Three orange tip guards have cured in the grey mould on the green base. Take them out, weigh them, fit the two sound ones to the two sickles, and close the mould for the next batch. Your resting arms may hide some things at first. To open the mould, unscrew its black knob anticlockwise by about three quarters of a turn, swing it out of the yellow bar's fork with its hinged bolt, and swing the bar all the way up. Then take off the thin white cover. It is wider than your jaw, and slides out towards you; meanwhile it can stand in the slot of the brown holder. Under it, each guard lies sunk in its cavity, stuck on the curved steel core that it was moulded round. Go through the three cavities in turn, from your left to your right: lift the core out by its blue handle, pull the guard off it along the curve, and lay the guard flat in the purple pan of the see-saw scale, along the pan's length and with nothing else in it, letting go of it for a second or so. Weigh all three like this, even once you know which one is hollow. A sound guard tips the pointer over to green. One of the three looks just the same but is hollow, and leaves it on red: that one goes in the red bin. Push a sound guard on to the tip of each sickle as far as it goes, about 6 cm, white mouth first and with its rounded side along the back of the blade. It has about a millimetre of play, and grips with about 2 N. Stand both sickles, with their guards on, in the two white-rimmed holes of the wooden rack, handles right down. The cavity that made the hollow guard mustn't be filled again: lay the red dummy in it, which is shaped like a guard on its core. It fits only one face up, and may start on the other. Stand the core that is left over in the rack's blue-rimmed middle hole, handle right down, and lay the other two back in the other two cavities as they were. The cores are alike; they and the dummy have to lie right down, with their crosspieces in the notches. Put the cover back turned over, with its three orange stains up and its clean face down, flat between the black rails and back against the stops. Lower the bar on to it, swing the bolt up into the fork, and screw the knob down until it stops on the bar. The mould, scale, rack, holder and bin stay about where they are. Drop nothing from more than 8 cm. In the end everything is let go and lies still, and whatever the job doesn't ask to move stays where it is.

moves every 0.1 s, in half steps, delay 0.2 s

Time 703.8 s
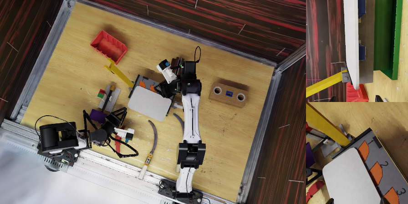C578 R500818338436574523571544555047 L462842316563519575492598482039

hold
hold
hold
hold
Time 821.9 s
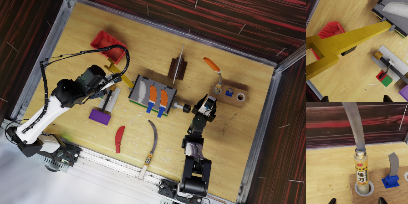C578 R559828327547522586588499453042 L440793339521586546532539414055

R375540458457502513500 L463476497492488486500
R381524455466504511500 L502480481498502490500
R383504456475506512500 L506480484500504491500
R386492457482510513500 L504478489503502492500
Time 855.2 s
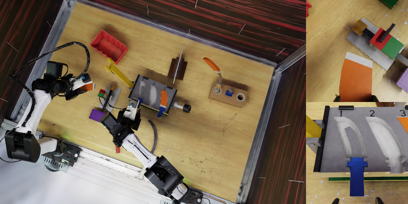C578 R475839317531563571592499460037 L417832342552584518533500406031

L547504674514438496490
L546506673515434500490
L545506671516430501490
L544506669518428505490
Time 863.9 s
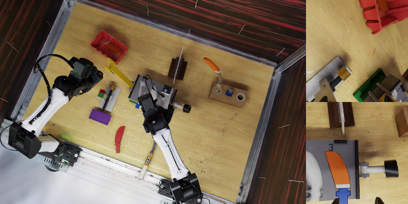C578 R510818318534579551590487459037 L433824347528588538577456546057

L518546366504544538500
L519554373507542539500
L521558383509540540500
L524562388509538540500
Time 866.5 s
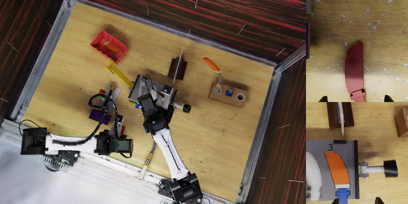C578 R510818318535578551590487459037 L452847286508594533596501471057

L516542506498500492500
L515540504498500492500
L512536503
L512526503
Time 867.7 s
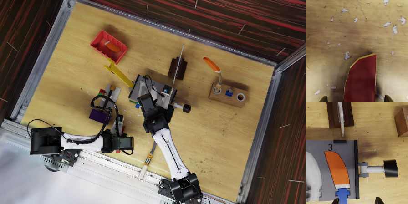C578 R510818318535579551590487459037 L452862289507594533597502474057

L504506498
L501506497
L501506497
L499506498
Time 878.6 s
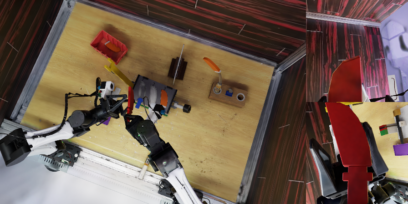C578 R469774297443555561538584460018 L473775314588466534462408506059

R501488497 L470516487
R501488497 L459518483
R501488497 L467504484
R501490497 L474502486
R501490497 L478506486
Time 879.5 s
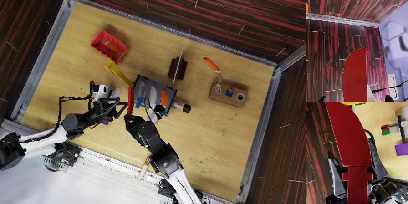C578 R469772296442554562537584461018 L466779311587466535462408505059

L482510489
L487512491
L494512492
L499512494
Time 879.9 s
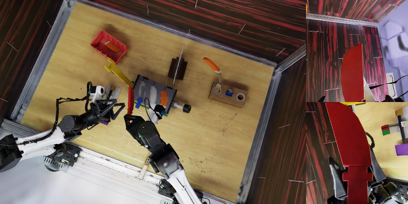C578 R469772296442554562537584461018 L463779310587465535461408504059

L499512494
L499512494
L499512494
L500510496
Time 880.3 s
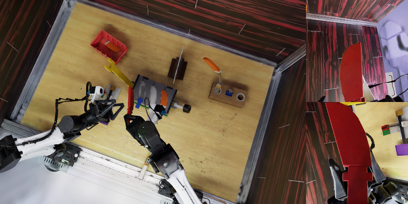C578 R469772296442553562537585461018 L462779310587465535461408504059

L501506497
hold
hold
hold
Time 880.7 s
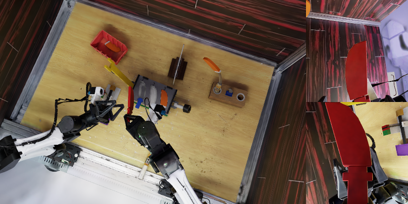C578 R469772296442553562537585462018 L462780310588466534462408505059

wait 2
R513544514505504482490
R525588530512508464490
R539628542515512447490
R548642546517514437490
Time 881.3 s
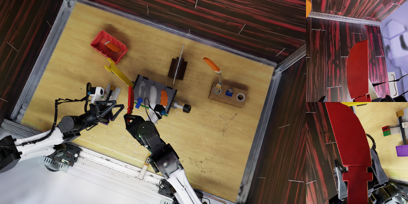C578 R469774297444554563539584462018 L462780310588467534463407506059

R552628551522514433490
R554618555526512431490
R553622559522512428490
R555630558519512425490
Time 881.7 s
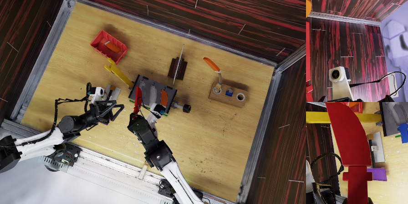C578 R474796302464564568559572463018 L462780310588467534463407506059

R557632558518510424490
R560630554515508423490
R558622550514508425490
R555614548513508428490
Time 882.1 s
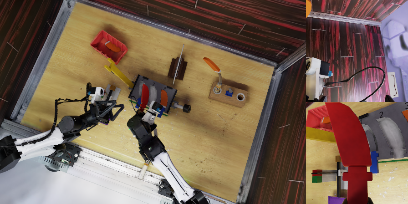C578 R481817310489568573579551465018 L462780310588467534463407506059

R544600535510506445490
R536586521509506461490
R526550510507504477490
R521522503507504486490
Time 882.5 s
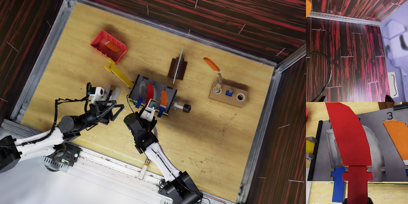C578 R486836316509566575590526465018 L462780310588467534463407506059

R518508501506504489490
R520510495501504488490
R522516490499504487490
R523520487496504486490
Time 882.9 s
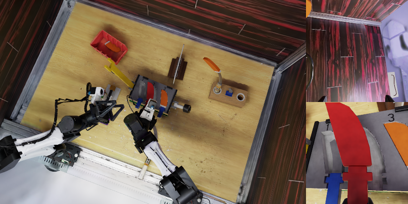C578 R486839319511562578591525466018 L462780310588467534463407506059

R521518488495504489490
R513512494497502493490
R508508494496502495490
R506508495
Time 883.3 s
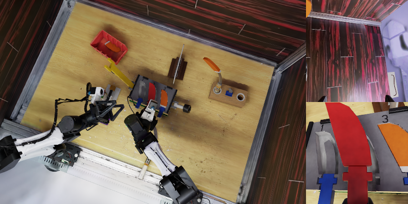C578 R488840318514561578591522465018 L462780310588466534463407506059

R505508496
R501506497
R500504500
hold
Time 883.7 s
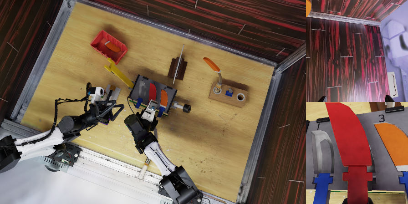C578 R489840317516562577591520465018 L462780310588466534462408506059

hold
R498496501
R499496503
R499496503
R499496503
R497496503
R499496503
R498496501
R496496502
R496496502
R498496501
R499504503
R499510503503500501490
R499514503
R501520502
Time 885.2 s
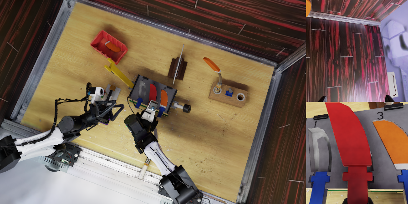C578 R489841317517563576591519464018 L462780310588466534462408506059

R504526500502500499490
R505530498
R505526498
R505518498
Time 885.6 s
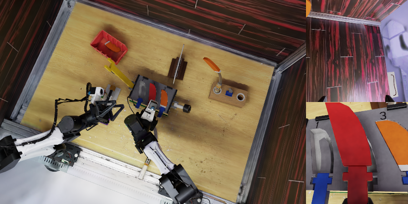C578 R489842318516562577591521465018 L462780310588466534462408506059

R505512498
R505510496
R506512493
R506512493
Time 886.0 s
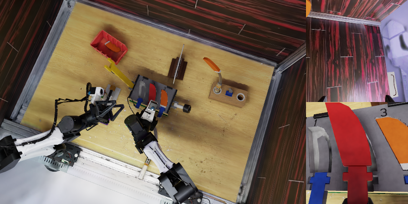C578 R488844318516561577591521465018 L462780310588466534462408506059

R505510496
R502504499
hold
hold
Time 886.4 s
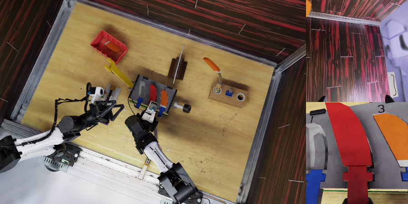C578 R489845317516562577591521465018 L462780310588466534462408506059

R502504499
R502502499
hold
hold
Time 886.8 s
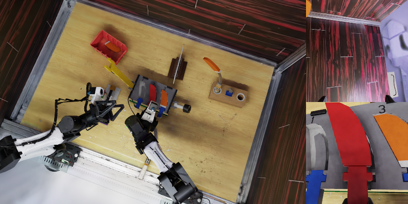C578 R489845317516562577591521465018 L462780310588466534462408506059

hold
R503500497
R504502494
R505502491
R505500491
R503498492
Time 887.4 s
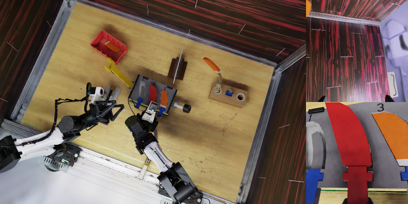C578 R489846317516562577591520465018 L462780310588466534462408506059

R503498492
R503498492
R503498492
R503498492
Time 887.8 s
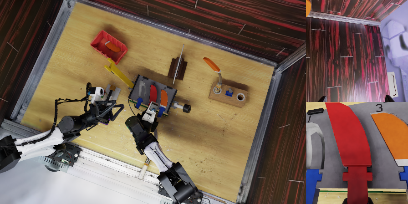C578 R490846317517561578591520465018 L462780310588466534462408506059

R503498492
R503498492
R503498492
R503500492
R500500496
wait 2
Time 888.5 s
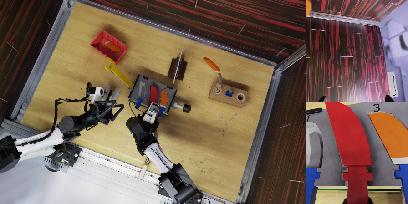C578 R490845316517561577591520465018 L462780310588466534462408506059

hold
R496502502494500496490
R496504502486500493490
R497506503481500491490
R494508505478502490490
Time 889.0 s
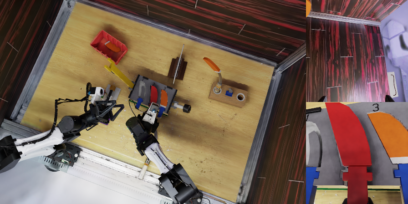C578 R491845316517562576592518464018 L462780310588466534462408506059

R493510508478502490490
R493514508475502489490
R494514507475502489490
R496514506475502489490
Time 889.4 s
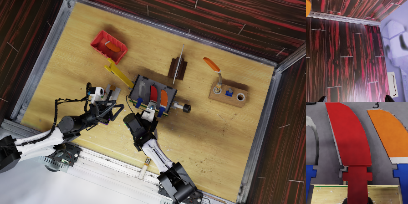C578 R490845316522568570592509463018 L462780310588466534462408506059

R497514503481502493490
R498514501488502497490
R498514501492502502490
R499514503494502501490
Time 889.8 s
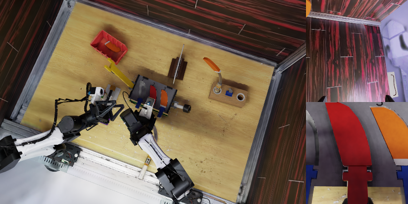C578 R490845316526573563593500462018 L462780310588466534462408506059

R497514503495502502490
R495514504495502502490
R495514504
R496514502
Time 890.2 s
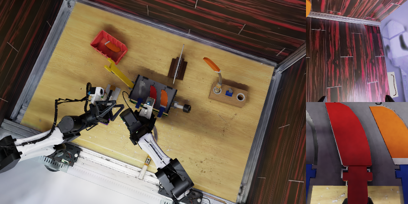C578 R490845316526574562592499462018 L462780310588466534462408506059

R497514499
R498510496
R498502496
hold
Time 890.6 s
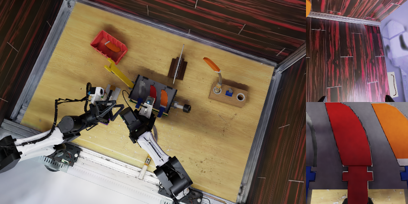C578 R490847317526575561592499461018 L462780310588466534462408506059

R501496497
R501496497
R501496497
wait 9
R502498499499500498520
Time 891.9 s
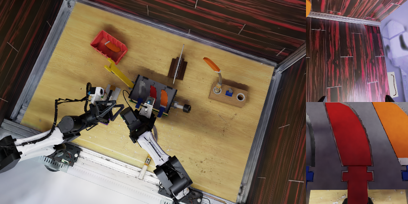C578 R490847317526575560592500461018 L462780310588466534462408506059

R502498499499500498520
R502498499500500500518
R498496505
R497498508
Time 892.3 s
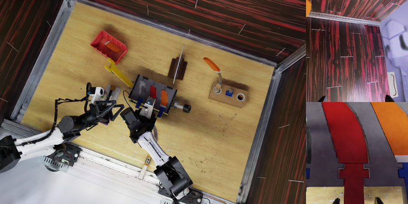C578 R490848316527576559592498461036 L462780310588466534462408506059

R495498509
R495498509
R492476497
R489456485
R501440473508500498500
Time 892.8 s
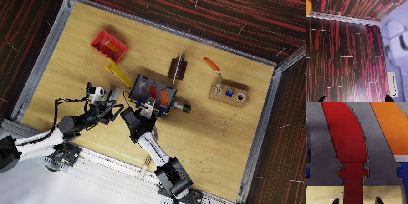C578 R490847316526576559592499461037 L462780310588466534462408506059

R515428469514500496500
R535442471516502493500
R548468471514504487500
R546490477509504485500
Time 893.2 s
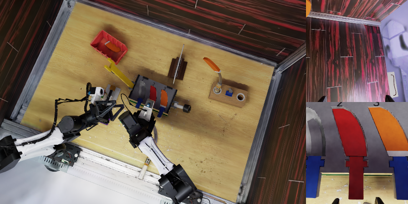C578 R489839312523574563593503462037 L462780310588466534462408506059

R538494487509502487500
R529490496511502491500
R526486499511502491500
R525484502512502492500
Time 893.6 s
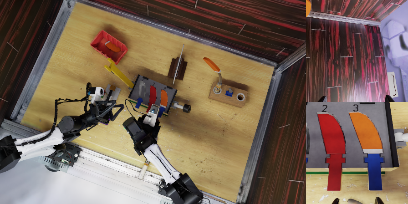C578 R495837307527570566592501461037 L462780310588466534462408506059

R525486502509502491500
R526488499509502491500
R522488501509502491500
R519490502507502492500
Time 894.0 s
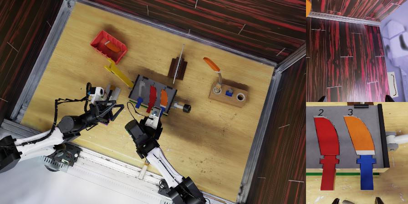C578 R497836306528567569592501462037 L462780310588466534462408506059

R513492505506502493500
R512492508504502494500
R511494506502502495500
R511496506502502495500
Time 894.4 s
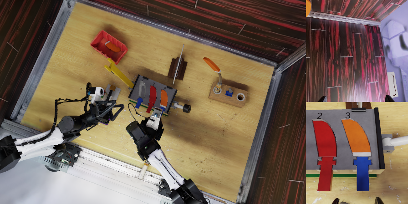C578 R498835305528566570592501462037 L462780310588466534462408506059

R511496504
R508496503
R503498503
hold
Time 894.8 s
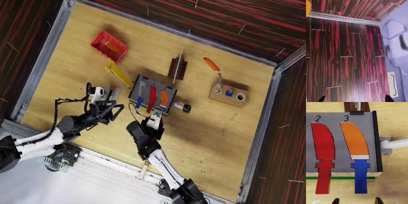C578 R499835306530565570592500461037 L462780310588466534462408506059

hold
hold
R502522505
R507538510
R507544510
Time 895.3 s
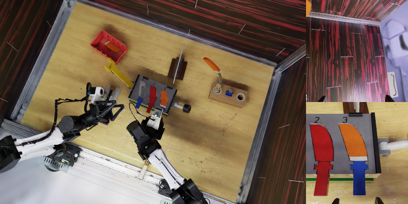C578 R500834306530564571592500461037 L462780310588466534462408506059

R503546512
R498542514
R496538515500498500500
R497538512
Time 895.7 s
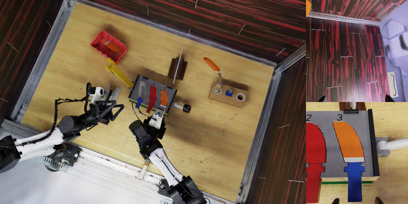C578 R502839308532563571591499460037 L462780310588466534462408506059

R497532512
R500528513
R500528513
R497530512496496500500
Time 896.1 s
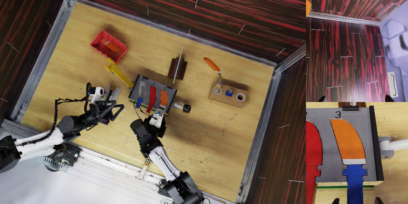C578 R503842309532562571591499459037 L462780310588466534462408506059

R495530509494496501500
R494526505494496501500
R492522502495496502500
R491520500495496502500
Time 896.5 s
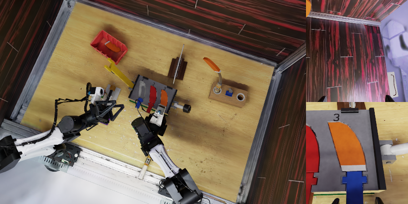C578 R504844312533561572591499459037 L462780310588466534462408506059

R492520497495496502500
R492520497493496503500
R494518496494496501500
R497512497
